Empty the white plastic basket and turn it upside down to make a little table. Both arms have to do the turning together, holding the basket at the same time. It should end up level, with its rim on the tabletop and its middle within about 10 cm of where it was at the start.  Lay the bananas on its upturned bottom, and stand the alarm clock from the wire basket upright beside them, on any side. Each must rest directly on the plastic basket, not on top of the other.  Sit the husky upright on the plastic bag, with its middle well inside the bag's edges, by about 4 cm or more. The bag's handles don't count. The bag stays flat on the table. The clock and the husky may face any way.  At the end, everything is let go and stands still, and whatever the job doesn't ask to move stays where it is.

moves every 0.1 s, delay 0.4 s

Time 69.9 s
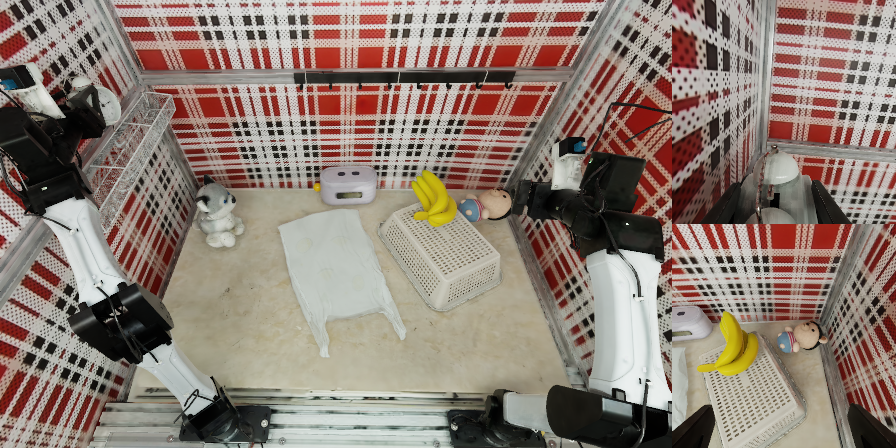C552 R604628372507554584600500492094 L373586400495480598600492504052

R499503498
R499503498
R499503498
R500503498
R500502498
R500502498
R499502498
R499502499
R500502499
R500502498 L512501497
R500502499 L524503494
R500502499 L537504490
R500502499 L546499487
R500502499 L546496486502499503490
R499502499 L542498487502499503490
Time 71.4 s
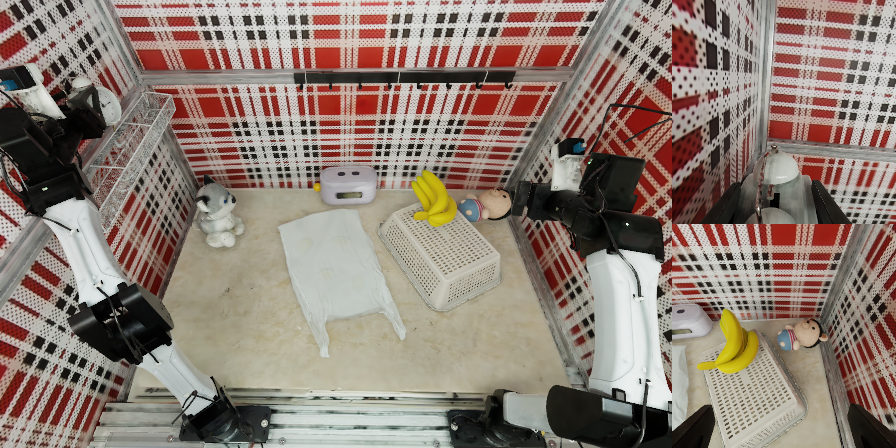C552 R604628372507555583600500492094 L374588400494482598599490504052

R499502499 L538504490501498503490
R500502499 L536511493499499502490
R501502499 L522512498
R501502499 L522512499498499501490
R500502499 L526514499497500501490
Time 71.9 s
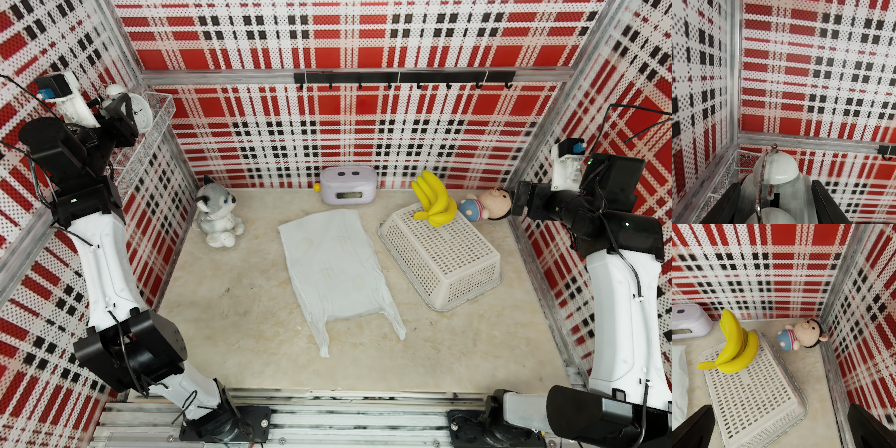C552 R604628372507555583600500492094 L395587394499480598600491500052

R499502499 L534518498496501501490
L527513499497501501490
L526514498497501501490
R501501499 L527519500495502501490
R501501499 L533525501494503501490
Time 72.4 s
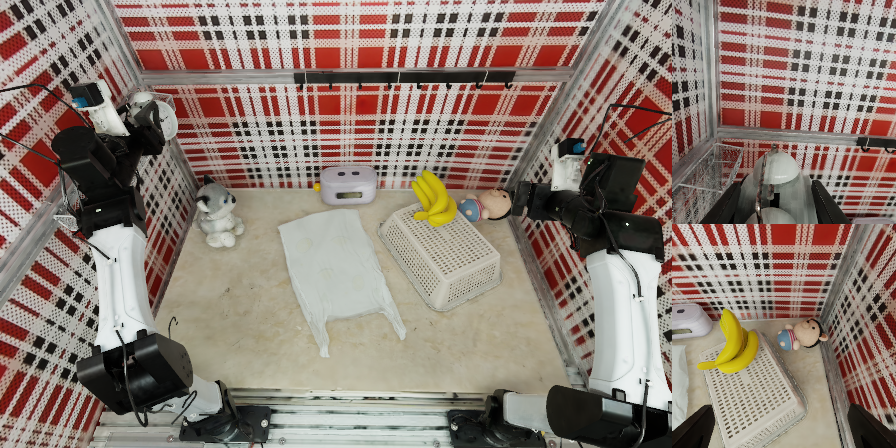C552 R604628372507555583600500492094 L409590392502482598600491496052

L526520503495503501490
L526521502494503501490
L528522501494503501490
L535527501493504501490
L528523501494503501490
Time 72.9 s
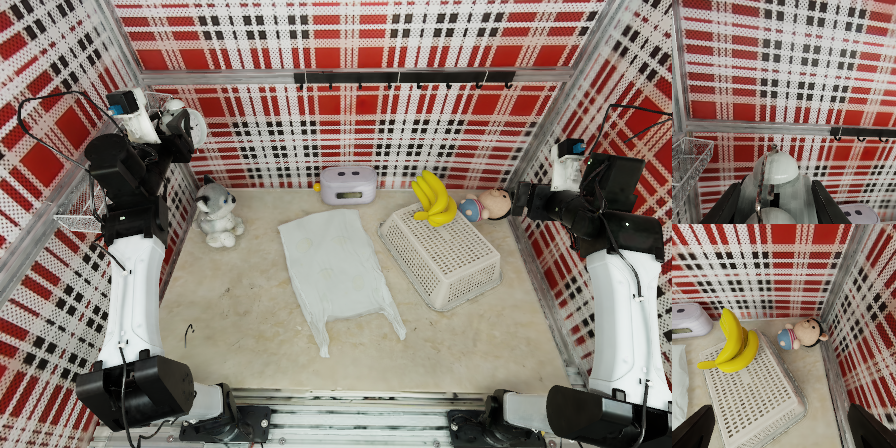C552 R604628372506555583600500492094 L424594391510484598599492488052

L527522502494503502490
L527523502493503502490
L534527501492504502490
L527524501493503501490
L527524501493503501490
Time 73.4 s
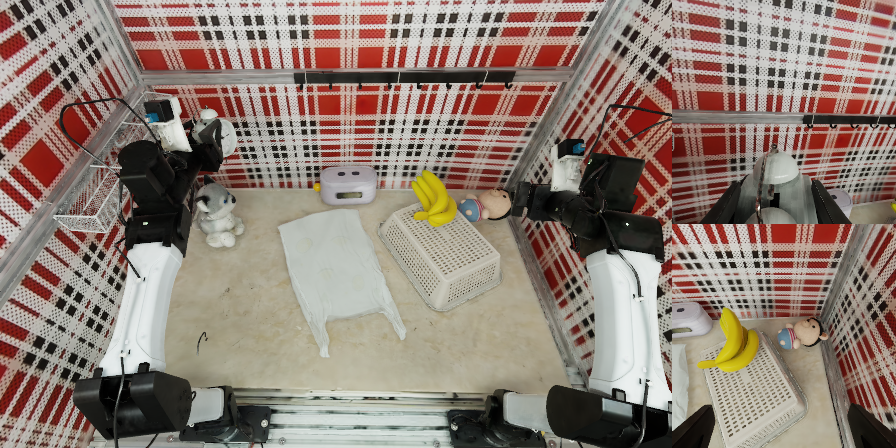C552 R604628372506556583600500492094 L436598390517487598598491481052

L529524501494503502490
L535527501493504502490
L528523501494503502490
L527523501494503502490
L528523501494503502490
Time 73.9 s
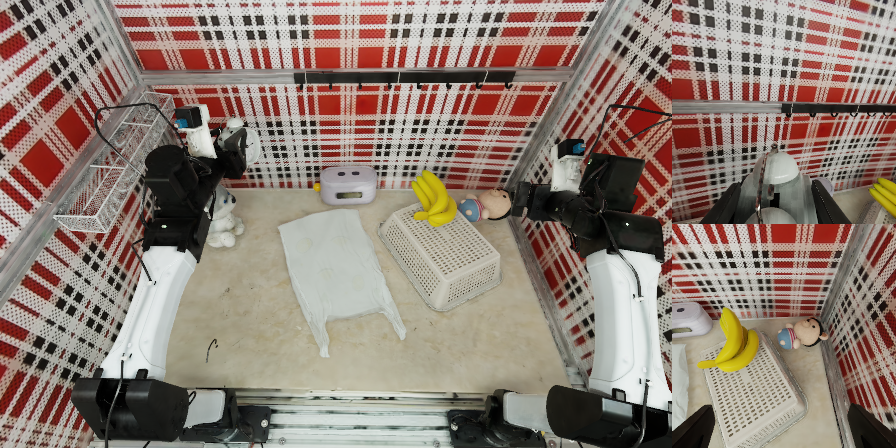C552 R604628371506556583600500492094 L448603389523491597597490476052

L535527501493504502490
L528524502494504502490
L528526503494504502490
L530529505493503502490
L538532505493504503490
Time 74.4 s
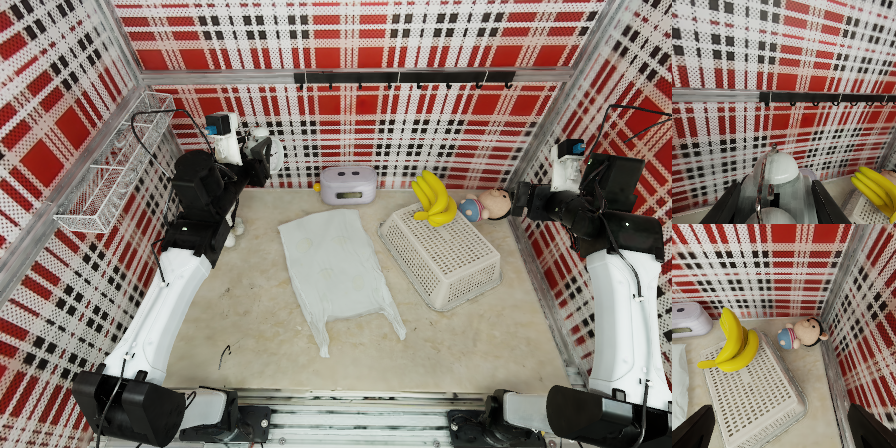C552 R604628371506556583600500492094 L463607387532495595594489468052

L531529506493504502490
L530532508493504502490
L531533509493503502490
L539535508493505502490
L532530507494504502490
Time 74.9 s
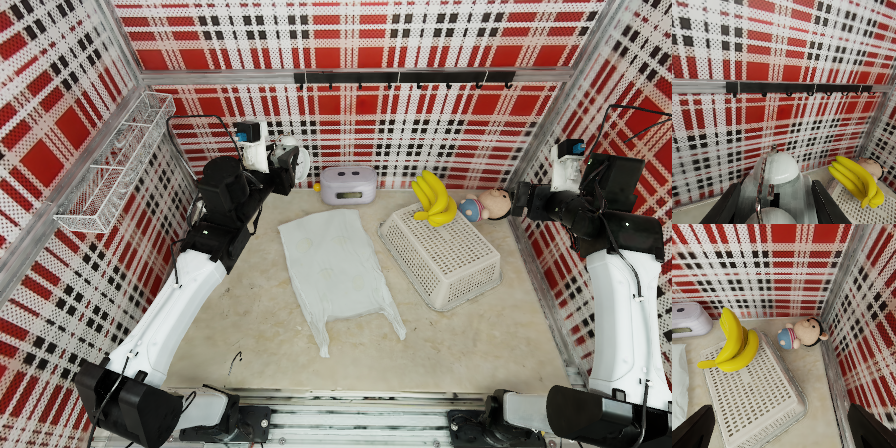C552 R604628371506556583600500492094 L477611385541498591591489459052

L531530507495504502490
L533529506495504501490
L540531506495505501490
L533529506496504501490
L532529506496504501490
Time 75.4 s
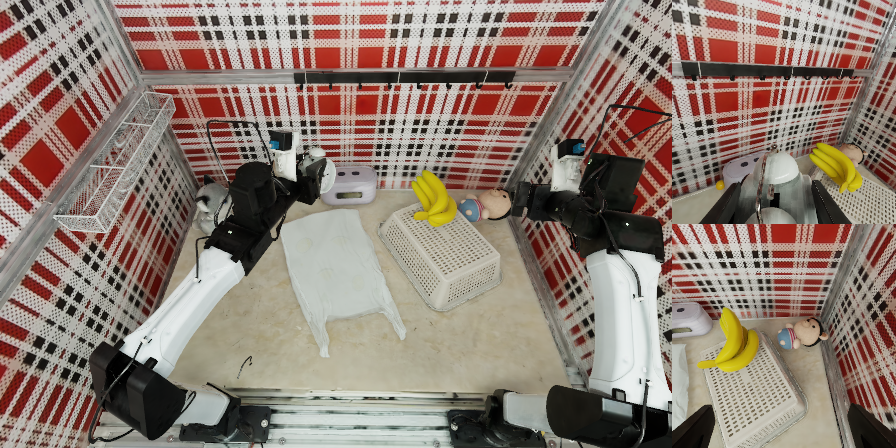C552 R604628371506556583600500492094 L489617384547503588588488454052

L533528505496504501490
L539529504496505500490
L532526504496504501490
L533526504497505501490
L534524504498505500490
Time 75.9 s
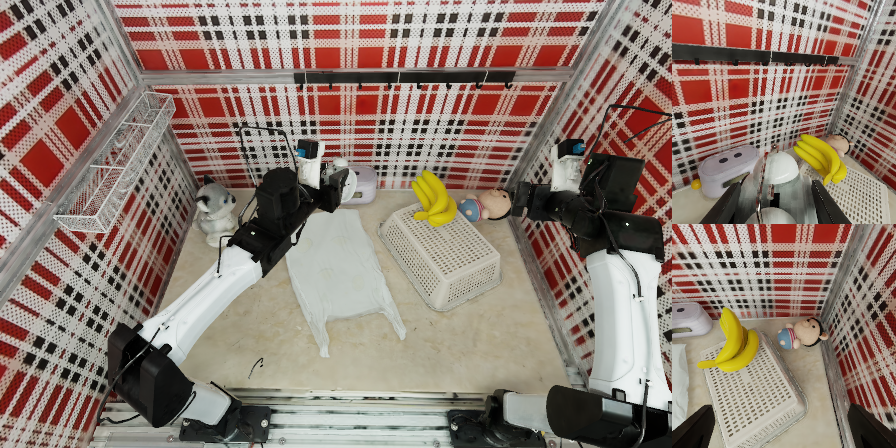C552 R604628371506556583600500492094 L500623384552506585585487449052

L541526503498506500490
L533522503498505500490
L535521502498505500490
L535517502499505499490
L541518502500506498490
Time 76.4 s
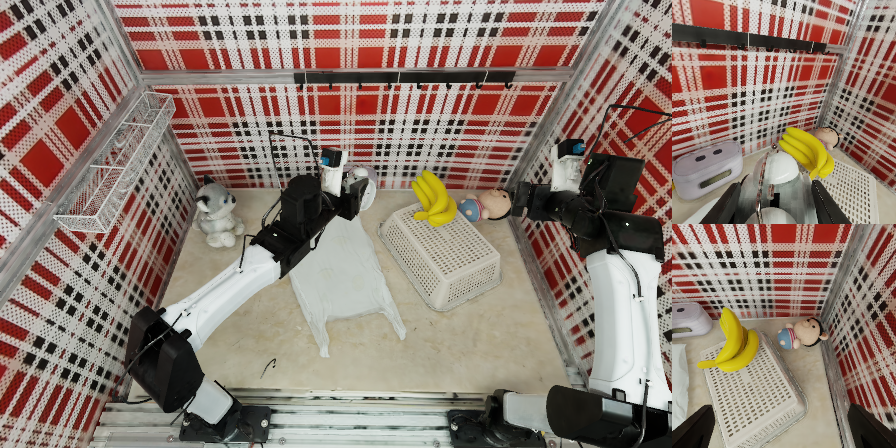C552 R604628371506556583600500492094 L514632383559509581581487443052

L533514502500505499490
L534516502500505499490
L536514502500505499490
L543515501500507498490
L534514501500505499490
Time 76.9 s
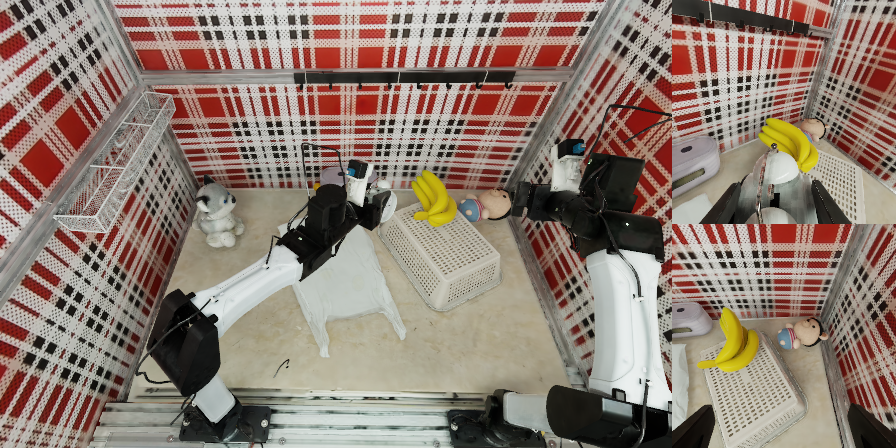C552 R604628371506556583600500492094 L527640382565512575576486437052

L535518499499506499490
L537518500499506499490
L545519500500508498490
L536517499500507499490
L537521497499507500490
